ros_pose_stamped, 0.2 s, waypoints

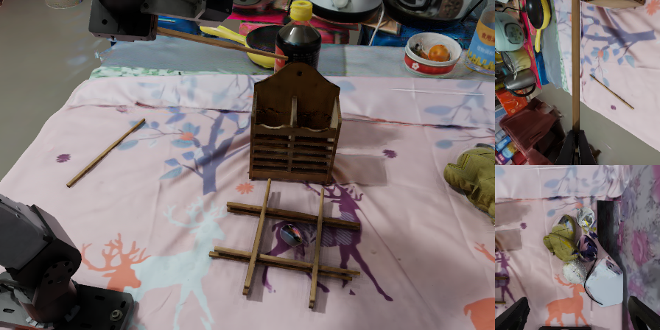R 278 -354 297, 43 0 -90, 1 -100 0, 93. L 242 226 306, 64 12 -76, -76 -6 -65, 6. Camera -238 1 554, 71 14 -69, 19 -98 0
right_pose: {position: {x: 0.2779, y: -0.3538, z: 0.2973}, orientation: {x: 0.975, y: 0.006, z: 0.222, w: 0.000}}
right_gripper: {position: 0.0931}
left_pose: {position: {x: 0.2420, y: 0.2264, z: 0.3059}, orientation: {x: -0.699, y: 0.626, z: -0.209, w: 0.275}}
left_gripper: {position: 0.0059}

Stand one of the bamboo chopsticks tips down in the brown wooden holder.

right_pose: {position: {x: 0.2779, y: -0.3536, z: 0.2974}, orientation: {x: 0.975, y: 0.006, z: 0.222, w: 0.000}}
right_gripper: {position: 0.0932}
left_pose: {position: {x: 0.2574, y: 0.1449, z: 0.3968}, orientation: {x: -0.476, y: 0.697, z: -0.219, w: 0.489}}
left_gripper: {position: 0.0000}
